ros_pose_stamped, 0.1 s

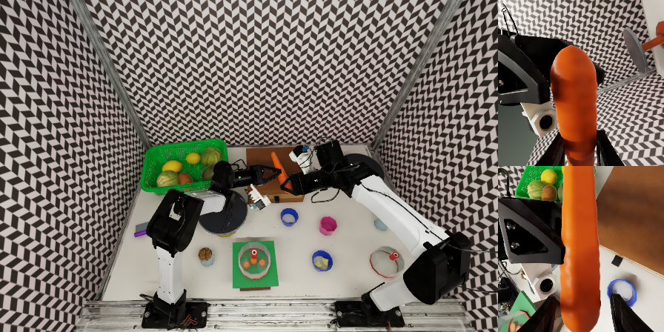R 337 -69 241, 33 63 -70, 51 -75 -43, 52. L 381 -31 254, 9 -99 14, 52 -8 -85, 28. Camera -111 55 892, 63 1 -77, 0 -100 -2
right_pose: {position: {x: 0.3367, y: -0.0689, z: 0.2409}, orientation: {x: -0.901, y: -0.200, z: -0.247, w: 0.295}}
right_gripper: {position: 0.0525}
left_pose: {position: {x: 0.3813, y: -0.0306, z: 0.2535}, orientation: {x: 0.144, y: 0.638, z: -0.720, w: 0.232}}
left_gripper: {position: 0.0276}

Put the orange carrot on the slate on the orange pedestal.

right_pose: {position: {x: 0.3414, y: -0.0631, z: 0.2400}, orientation: {x: -0.899, y: -0.201, z: -0.252, w: 0.295}}
right_gripper: {position: 0.0512}
left_pose: {position: {x: 0.3812, y: -0.0306, z: 0.2537}, orientation: {x: 0.145, y: 0.638, z: -0.720, w: 0.232}}
left_gripper: {position: 0.0000}
